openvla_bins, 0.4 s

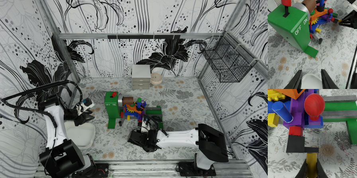R 63 267 827, -2 -5 100, 100 6 2, 15. L -243 148 732, 63 19 76, 48 67 -56, 33. Camera 884, 0 -64 -77

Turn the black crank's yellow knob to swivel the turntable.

111 126 128 132 118 134 0 128 128 128 128 128 128 87
